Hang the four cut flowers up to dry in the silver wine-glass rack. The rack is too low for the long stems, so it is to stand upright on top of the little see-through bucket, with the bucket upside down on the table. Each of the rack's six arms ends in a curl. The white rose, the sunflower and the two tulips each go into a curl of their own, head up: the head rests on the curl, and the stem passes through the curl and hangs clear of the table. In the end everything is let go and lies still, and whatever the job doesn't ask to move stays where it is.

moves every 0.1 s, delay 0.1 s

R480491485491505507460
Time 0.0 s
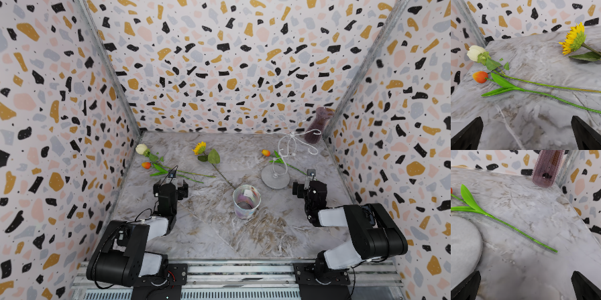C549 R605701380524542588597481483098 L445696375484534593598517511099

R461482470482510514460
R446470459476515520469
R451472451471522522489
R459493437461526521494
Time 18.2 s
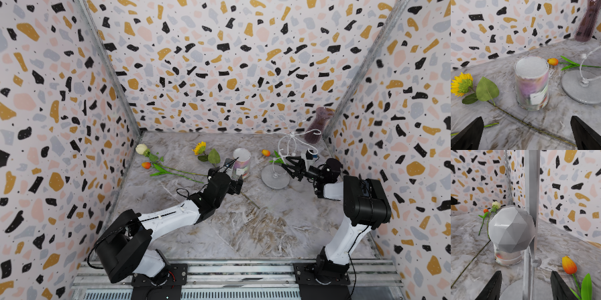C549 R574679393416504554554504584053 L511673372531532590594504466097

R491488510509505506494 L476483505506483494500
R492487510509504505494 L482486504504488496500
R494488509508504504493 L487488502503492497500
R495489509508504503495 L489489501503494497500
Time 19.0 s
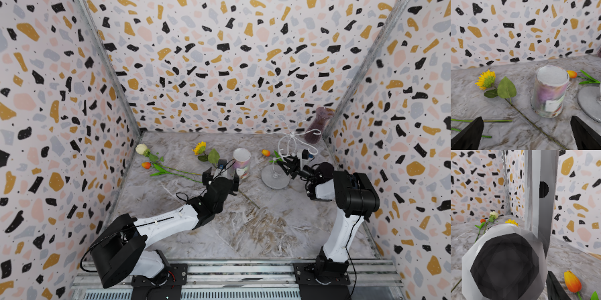C549 R569678396417495555555503583043 L504668372515525596599500485097

R501493505504503501500
R500494504504503500500
R500495504504503500500
R500497502503502500500
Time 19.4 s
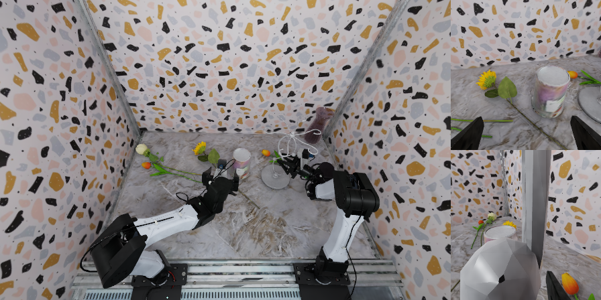C549 R569676397418493557557502582043 L504668372514525596599500485097

hold
hold
hold
hold
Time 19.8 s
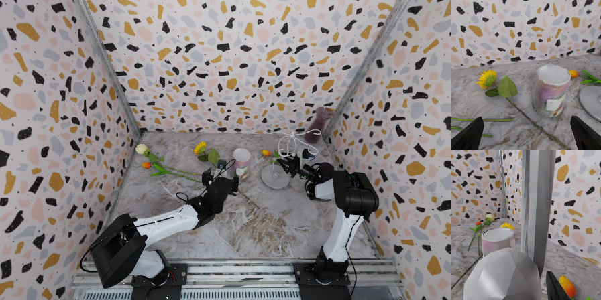C549 R569675397419492558558500582043 L504669372514526596599501485097

hold
R500501500499500500491 L501499501
R500501500499500500491 L501499500
R500501500499500500492 L501499500
L501499500
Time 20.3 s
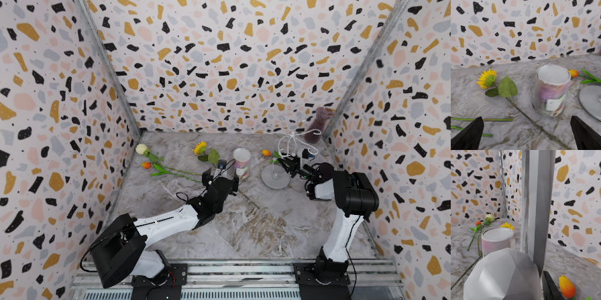C549 R569675397419492558558500581033 L504669372514526596599501485097

hold
hold
hold
hold
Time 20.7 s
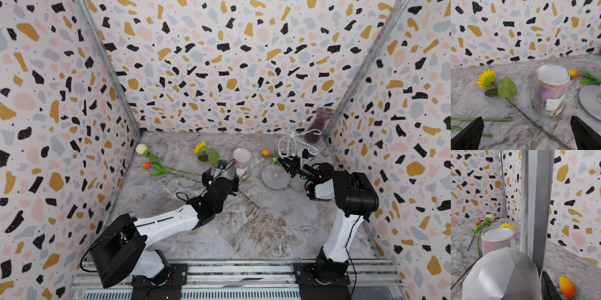C549 R569676397419492558558500581031 L504669372515526595599501484097

R500500500500500500491
R500500500500500500491
R500500500500500500494
hold
